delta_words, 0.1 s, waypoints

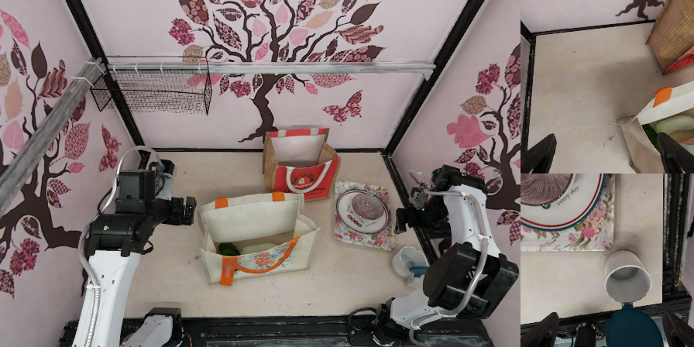R 482 724 370, 2 100 -1, 98 -2 -18, 96. L -217 588 385, 11 70 71, 99 0 -14, 95. Camera 896, 1 77 64, 100 -2 0

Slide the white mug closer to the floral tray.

R right 3 up 5 near 2 tipnear 1 ccw 1 open 1 L near 1 tipaway 0 open 1
